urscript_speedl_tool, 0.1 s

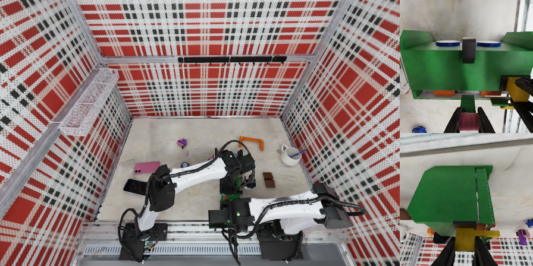R 139 764 212, 6 86 51, -100 2 9, 19. L 125 748 277, 9 100 -1, -9 0 -100, 22. Camera 885, 0 77 63, 100 0 0

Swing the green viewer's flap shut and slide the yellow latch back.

speedl(in_tool([-0.004, -0.005, 0.009, 0.04, 0.05, 0.04]), a=5) # right
rq_move(238) # right
speedl(in_tool([0.000, 0.000, 0.000, 0.00, 0.00, 0.00]), a=5) # left
rq_move(207) # left
